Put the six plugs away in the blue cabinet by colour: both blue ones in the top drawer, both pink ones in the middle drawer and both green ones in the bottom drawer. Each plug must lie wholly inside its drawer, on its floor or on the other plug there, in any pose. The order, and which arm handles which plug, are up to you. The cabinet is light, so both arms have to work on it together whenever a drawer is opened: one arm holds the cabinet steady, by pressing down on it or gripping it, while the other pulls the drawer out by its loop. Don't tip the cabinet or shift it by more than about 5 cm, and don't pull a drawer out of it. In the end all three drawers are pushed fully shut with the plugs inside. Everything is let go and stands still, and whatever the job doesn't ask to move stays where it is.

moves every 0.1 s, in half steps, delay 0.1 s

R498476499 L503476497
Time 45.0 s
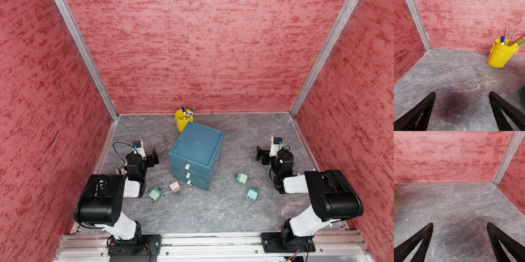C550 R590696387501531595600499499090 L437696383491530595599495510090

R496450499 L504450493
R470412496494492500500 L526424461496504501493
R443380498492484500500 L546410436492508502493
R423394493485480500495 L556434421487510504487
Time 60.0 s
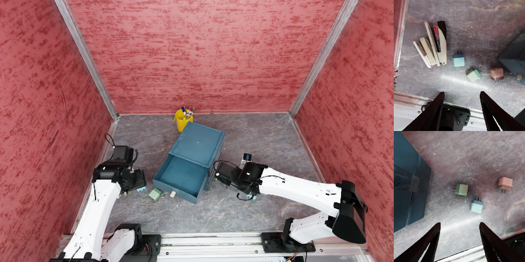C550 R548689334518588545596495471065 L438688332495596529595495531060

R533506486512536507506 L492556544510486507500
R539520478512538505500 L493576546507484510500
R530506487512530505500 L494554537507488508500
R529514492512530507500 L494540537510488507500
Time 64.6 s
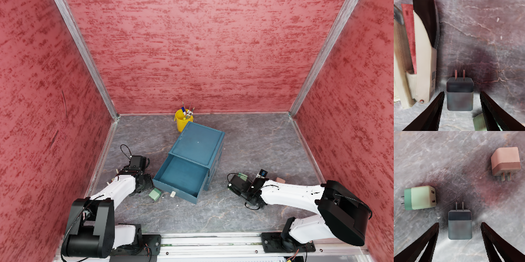C550 R566717334527587542585499447070 L435719344485594530592502540060

R506532505 L498512515
R505528503 L500508513
R502522501 L499502511
R502518499 L500500508
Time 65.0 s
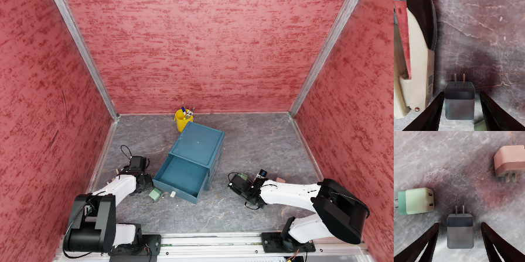C550 R566719336527586542585500447070 L435721345485594531592502540060

R503518497 L500500506
R505518494 L499500504
R505518494 L501500504
R505514494
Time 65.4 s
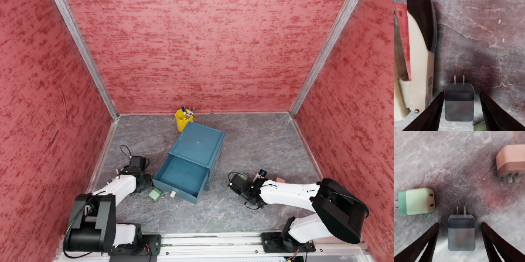C550 R566720336527586543585500447070 L434721345486594532592501540060

R499508498
hold
hold
hold
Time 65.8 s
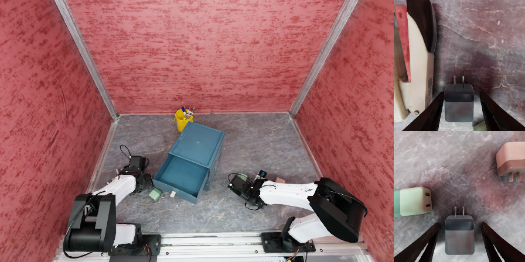C550 R567721336527586543585499447070 L434721345486594532592500539060

R499504498
R499504498
R499504498
R499502496
R499502496498500501460 L500500500498498501460
R499502496498500501460 L500500500498498501460
R499504496496500501460 L502500499499500498460
R499504496497500503460 L502502499498500499460
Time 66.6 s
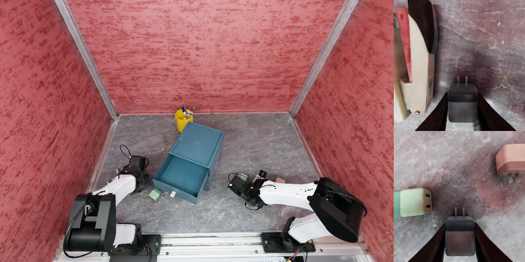C550 R567721336528586543585499448040 L434721346485594532592501540041

R499504496497500503460 L502502499499500498460
R497504497497500503460 L502502499499500498460
R493480490
R487458485496498501490
R472432483497488503490
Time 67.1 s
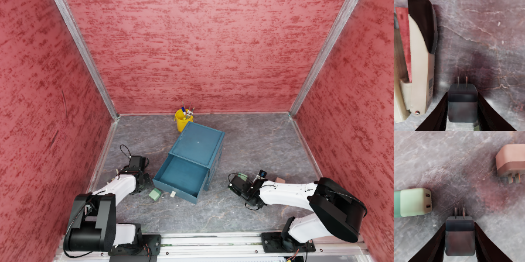C550 R567720335528586543585498448040 L434721346485594532592501540041

R457410488501482504490
R451400489501476504490
R470426490499482498490
R473430487498480494490
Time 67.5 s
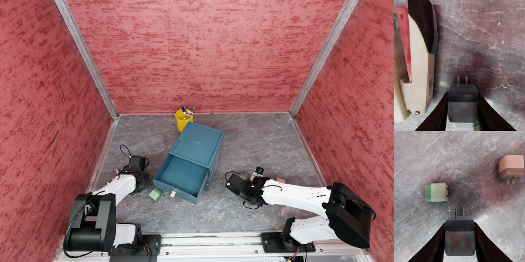C550 R560710334521587545589502455040 L434721346486594532592501540041

R470426484498474494490
R454410486501468496490
R466424491502474499490
R468424491501472498490
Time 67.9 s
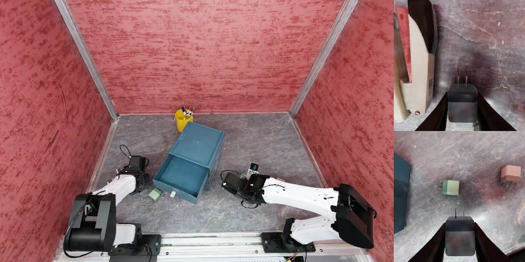C550 R554701333517587547594500466040 L434721346486594532592501540041

R467422489501470496490
R455412490501466498490
R447406491502462499490
R450410487501460498490
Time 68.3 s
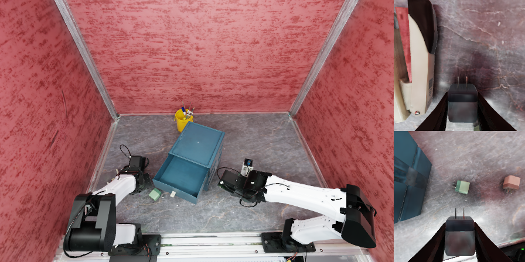C550 R547692332511587549598499480040 L434721346486594532592501540041

R456418486501460496490
R454420486500460494490
R452420487500458494490
R455426488500460494490
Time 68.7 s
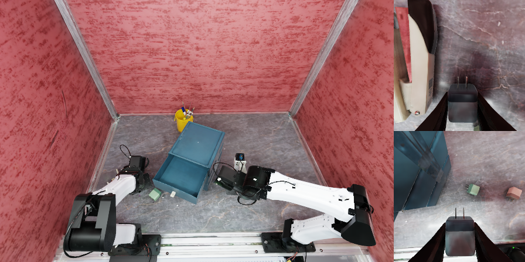C550 R539681331502586550600499498040 L434721346486594532592501540041

R451424489501458496490
R447424489503456495490
R451432489501460498490
R443436490501458498490
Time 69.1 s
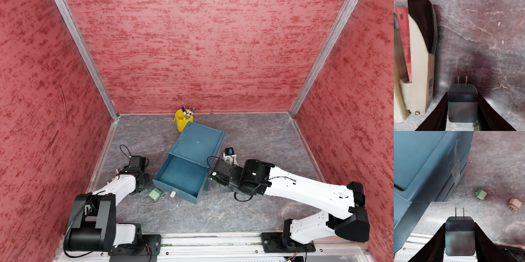C550 R530671331493586550599498517040 L434721346486594532592501540041

R439438491501454498490
R445444491502460499490
R437448491502458499490
R429450494502454499490
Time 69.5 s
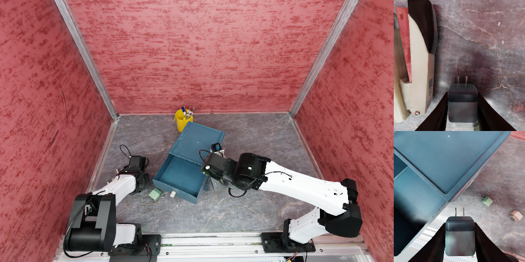C550 R521665331485587548594497535040 L434721346486594532592501540041

R436454496501460502490
R430464498501458502490
R425468499501454504490
R430470502502460506490
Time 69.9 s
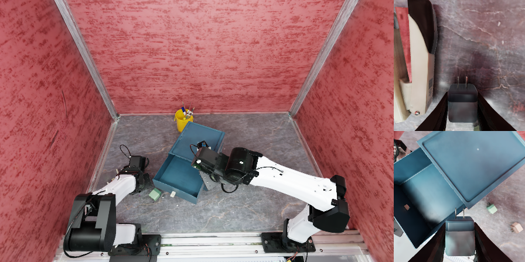C550 R511662331479588543585495552040 L434721346486594532592501540041

R422478504502458506490
R415480508500456508490
R420478511501462510490
R419492515501460512490
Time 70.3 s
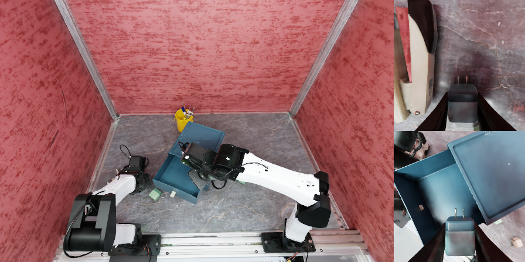C550 R500663332473589536574495568040 L434721346486594532592501540041

R421502515501460512490
R422504517502460514490
R418512520500462515490
R425514520501466516490
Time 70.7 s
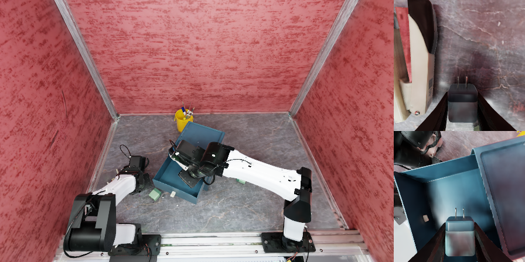C550 R491670334468591528561497579040 L434721346486594532592501540041

R430510518503470516490
R438504516503474518490
R451494510503480516490
R461492509503486516490
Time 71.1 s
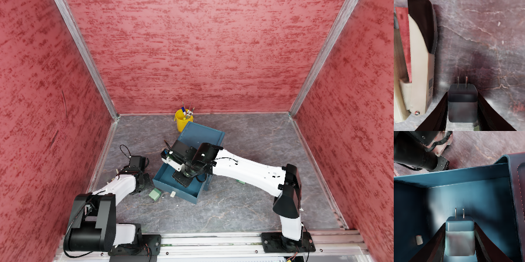C550 R484677336464591523551498586040 L434721346486594532592501540041

R469494507504490513490
R473498508503492512490
R475502507503494510490
R477502507503496510490
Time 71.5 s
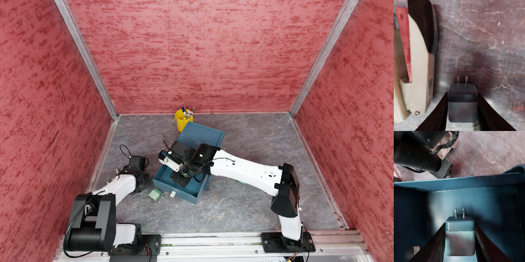C550 R481679337461590522547499588040 L434721346486594532592501540041

R479502506503496510490
R479502506500496508490
R479498506501496510490
R483498505500496508490
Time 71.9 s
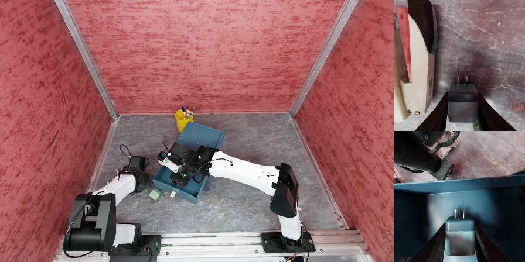C550 R480681338460589522547499588040 L434721346486594532592501540041

R487498504500498506490
R490498503
R490498503
R490498503
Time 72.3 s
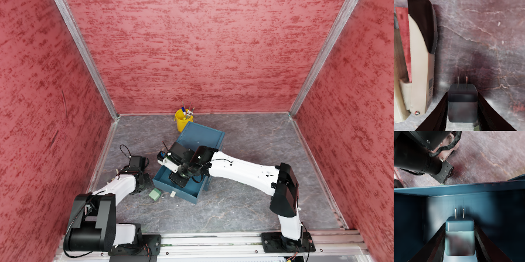C550 R479681338459588522546500589040 L434721346486594532592501540041

R490498503
R492498502
R494498502
R496498499
hold
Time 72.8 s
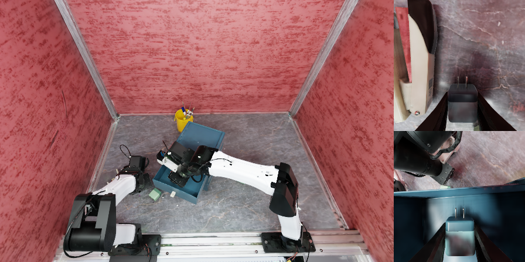C550 R478681338458588521546501589040 L434721346486594532592501540041

hold
hold
hold
hold
hold
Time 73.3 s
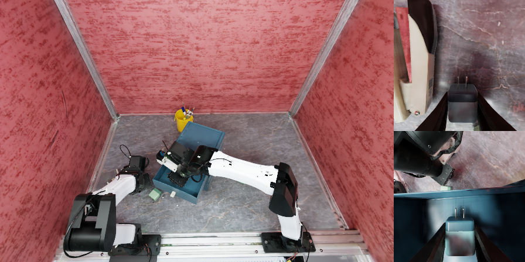C550 R478681338457588521546501589040 L434721346486594532592501540041

R502498499500500500514
R501498498500498500514
R501498498500498500514
hold
hold
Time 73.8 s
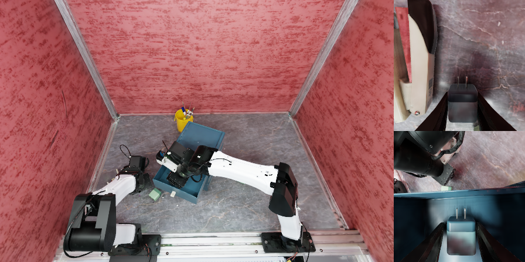C550 R478681338457588521545501589053 L434721346486594532592501540041

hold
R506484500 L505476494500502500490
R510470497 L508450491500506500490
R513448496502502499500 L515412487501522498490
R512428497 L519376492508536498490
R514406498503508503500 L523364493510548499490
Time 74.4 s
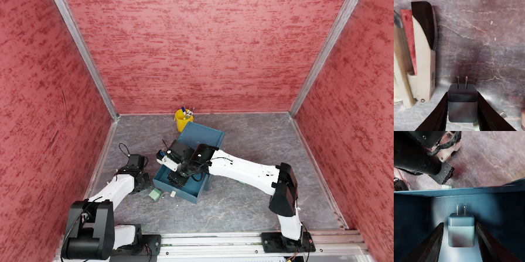C550 R479678338458588520545501589053 L436714344490594532594498535041

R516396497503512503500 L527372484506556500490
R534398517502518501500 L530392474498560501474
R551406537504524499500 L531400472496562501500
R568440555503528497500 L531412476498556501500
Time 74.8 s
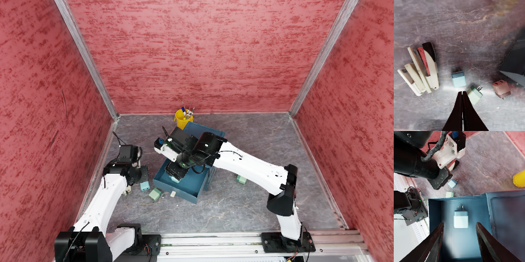C550 R479659339453585524547502588053 L440694345500592540599495511000

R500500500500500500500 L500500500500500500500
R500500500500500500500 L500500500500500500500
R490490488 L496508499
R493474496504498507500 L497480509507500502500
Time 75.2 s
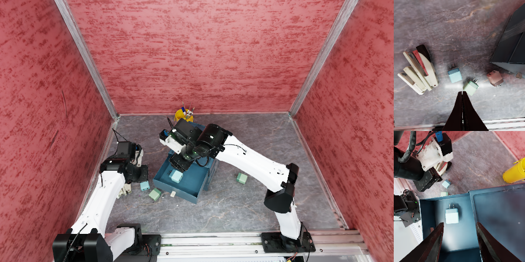C550 R482657343456586527552501585053 L442692344505593536600494501000

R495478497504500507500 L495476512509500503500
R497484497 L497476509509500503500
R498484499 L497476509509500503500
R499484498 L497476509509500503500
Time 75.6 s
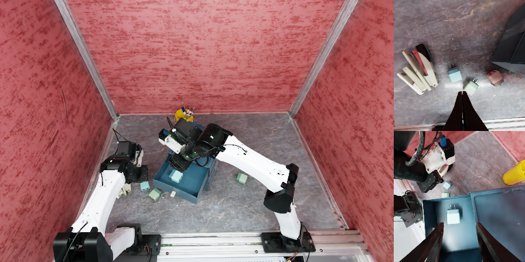C550 R482656343455585527552501586053 L442692344505593536600494501000

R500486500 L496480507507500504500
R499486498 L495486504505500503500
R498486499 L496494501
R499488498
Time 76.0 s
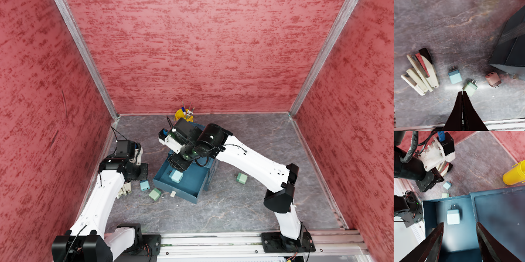C550 R482656343454585527552501586053 L442689345505592539600494501000

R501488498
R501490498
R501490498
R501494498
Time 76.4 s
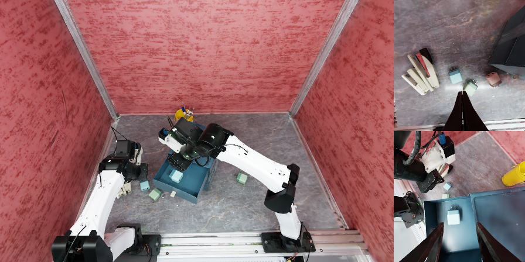C550 R481655343453584528552501586053 L442689345505592539600494501000

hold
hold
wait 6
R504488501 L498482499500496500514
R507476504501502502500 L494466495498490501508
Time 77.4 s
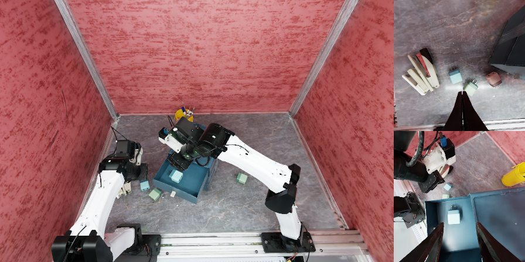C550 R482654343453584528552501586053 L442689345505592539600495501001

R521462515504506505500 L487468491494478500537
R536462529504510507500 L481484485489464499530
R555478546503514503500 L477522478482456497540
R572482562504518505500 L476548476480452497526
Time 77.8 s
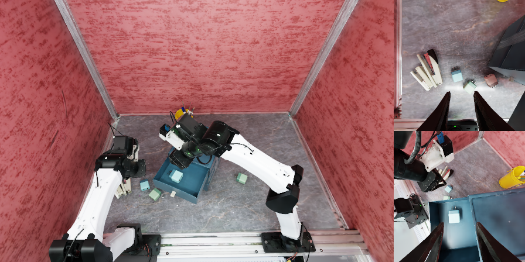C550 R483649344450581530553501585053 L440683345501592540599495509044

R559486558504516505500 L480552481483460499515
R551496560506516505500 L491572482488468501510
R544504564505514503500 L500586487493474504508
R550516571504516501500 L504596493498476507505
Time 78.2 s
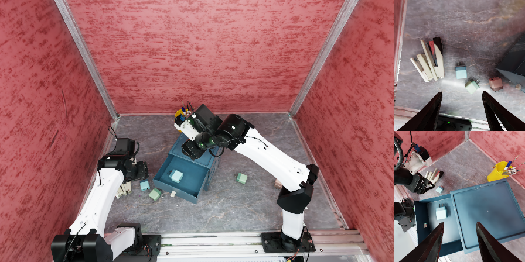C550 R494647352452580536561501579053 L437690342495594532596496526069

R557516579504518501500 L507582504504482505500
R558514577504516501500 L505566515508486506500
R554510572505514503500 L502556520508488506500
R552516570505514503500 L500540515506492505500
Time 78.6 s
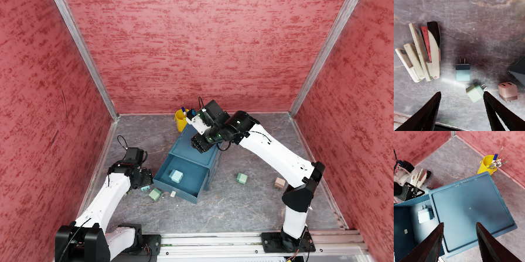C550 R503651363458581540569500572053 L439701341490595531595499532071

R554524570504514501500 L499526511505492503500
R539520555504510501500 L500514506504494501500
R531528547505506503500 L500514500
R524538541505504503500 L501516496
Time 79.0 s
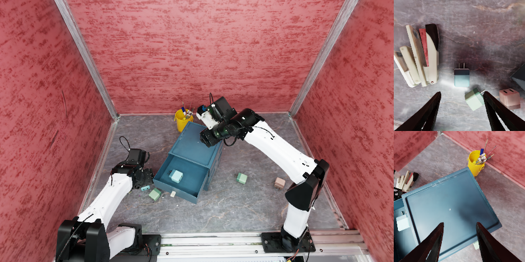C550 R512656371462582544575500566053 L439703343489594533594499534071

R515542531505502503500 L500518494
R508536527506502505500 L500514494
R498524521508500506500 L499508498
R497514518508498506500
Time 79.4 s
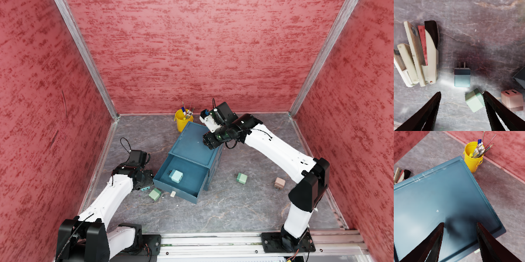C550 R515664374463582544577500564053 L439705342488594533594499535071

R500512515506500505500
R501518512
R507526508498500499500
R509534503494500495500
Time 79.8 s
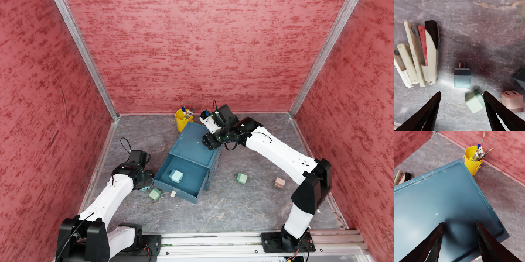C550 R514665375461579547576500564053 L439705343488594533593499536071

R509534503494500493500
R513540500491500492500
R514546498491500490500
R516552497489500491500
